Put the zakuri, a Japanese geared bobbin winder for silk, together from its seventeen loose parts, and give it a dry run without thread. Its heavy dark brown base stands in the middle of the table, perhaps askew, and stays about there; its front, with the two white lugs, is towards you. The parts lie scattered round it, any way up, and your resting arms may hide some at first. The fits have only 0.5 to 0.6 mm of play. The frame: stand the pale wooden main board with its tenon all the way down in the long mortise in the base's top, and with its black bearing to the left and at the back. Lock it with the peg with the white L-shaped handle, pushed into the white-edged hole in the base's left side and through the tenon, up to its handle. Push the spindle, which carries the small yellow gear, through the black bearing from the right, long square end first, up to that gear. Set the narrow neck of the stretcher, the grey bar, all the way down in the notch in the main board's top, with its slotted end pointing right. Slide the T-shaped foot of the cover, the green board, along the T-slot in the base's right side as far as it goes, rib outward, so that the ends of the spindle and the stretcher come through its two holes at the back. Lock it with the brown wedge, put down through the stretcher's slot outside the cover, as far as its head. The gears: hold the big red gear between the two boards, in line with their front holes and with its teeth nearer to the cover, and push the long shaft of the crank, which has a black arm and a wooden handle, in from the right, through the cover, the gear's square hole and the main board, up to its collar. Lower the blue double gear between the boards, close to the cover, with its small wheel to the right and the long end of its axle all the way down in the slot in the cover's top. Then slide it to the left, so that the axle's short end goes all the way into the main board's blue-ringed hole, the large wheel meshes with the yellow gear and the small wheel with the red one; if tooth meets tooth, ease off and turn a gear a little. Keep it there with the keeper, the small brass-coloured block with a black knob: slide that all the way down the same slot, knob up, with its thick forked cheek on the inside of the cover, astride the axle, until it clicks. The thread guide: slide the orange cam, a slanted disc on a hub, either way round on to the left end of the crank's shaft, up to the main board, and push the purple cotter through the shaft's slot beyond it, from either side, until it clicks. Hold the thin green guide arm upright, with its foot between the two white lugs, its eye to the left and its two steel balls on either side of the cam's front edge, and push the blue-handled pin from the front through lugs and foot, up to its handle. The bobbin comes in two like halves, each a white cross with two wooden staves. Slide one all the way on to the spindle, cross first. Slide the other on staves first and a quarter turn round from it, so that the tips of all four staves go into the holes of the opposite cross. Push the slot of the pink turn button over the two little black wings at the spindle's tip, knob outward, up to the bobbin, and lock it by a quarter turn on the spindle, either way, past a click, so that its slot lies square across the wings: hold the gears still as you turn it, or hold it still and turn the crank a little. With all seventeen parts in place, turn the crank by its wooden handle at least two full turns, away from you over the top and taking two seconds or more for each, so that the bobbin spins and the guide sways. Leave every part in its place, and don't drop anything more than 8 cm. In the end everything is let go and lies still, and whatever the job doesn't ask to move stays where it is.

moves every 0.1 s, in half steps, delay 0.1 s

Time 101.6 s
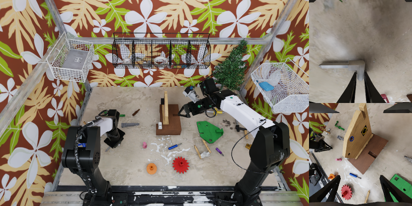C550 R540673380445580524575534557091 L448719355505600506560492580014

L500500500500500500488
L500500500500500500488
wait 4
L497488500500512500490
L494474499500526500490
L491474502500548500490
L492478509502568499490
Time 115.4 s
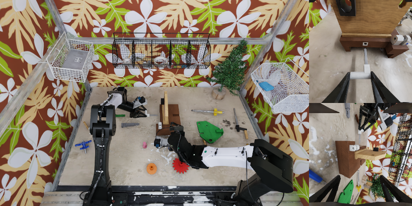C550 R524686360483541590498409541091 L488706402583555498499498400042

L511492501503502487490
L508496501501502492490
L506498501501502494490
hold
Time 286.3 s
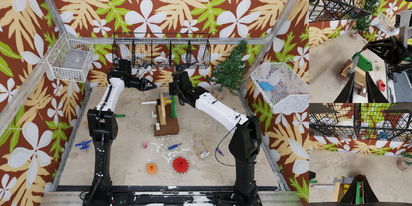C550 R528654414494552585600499508013 L503655410591539514534448421020

hold
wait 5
R502506499493500501490
R503512500488500502490
R501512502490500503490
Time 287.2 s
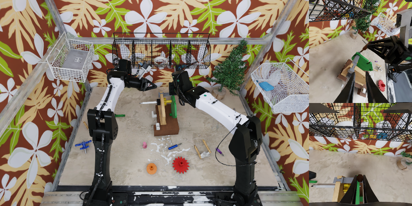C550 R529653413494552585600499508013 L503655410591539514534448421020

R498520504490500503490
R498534504490498500490
R495536504492498499490
R494540505492498499490
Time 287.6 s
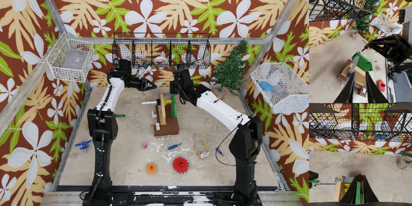C550 R529652413493553584600501507013 L503655410591539514534448422020

R495544504493498498490
R495542504493498498490
R495542504493498498490
R494534505493498498490
R494532505494498499490
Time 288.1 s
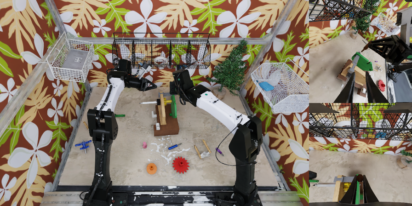C550 R529653413493554584600501507013 L503655410591539514534448422020

R494532505494498499490
R494532505494498499490
R495532504494498499490
R497530505493498498490
R497528505
R498520504
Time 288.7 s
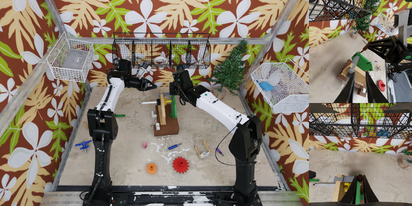C550 R529655413493555583600501508013 L503655410591539514534448422020

R498508501
R502496499
R500494497
R500494497
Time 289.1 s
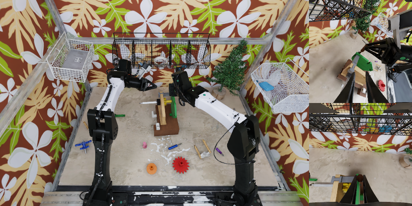C550 R529658414493557582600501508013 L503655410591539514534448422020

R502494499
R500494497
R500494500
R500492500
R500492500
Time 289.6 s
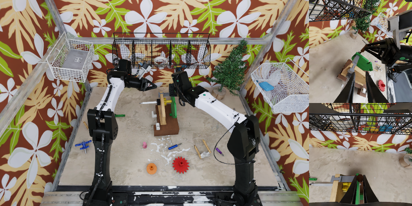C550 R529658414493557582600501508013 L503655410591539514534448422020

R500492500
R500492500
R500492500
R500492500
R500496500
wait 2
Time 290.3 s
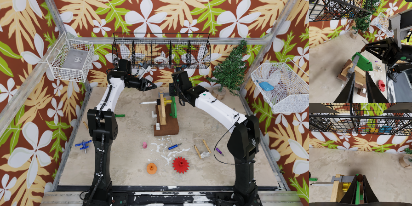C550 R529657414493557582600501508013 L503655410591539514534448422020

hold
hold
R501500502
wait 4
R500502500503500500490
R500504500506498501490
R500508500506498501490
R500510497
R499504496
R501502494
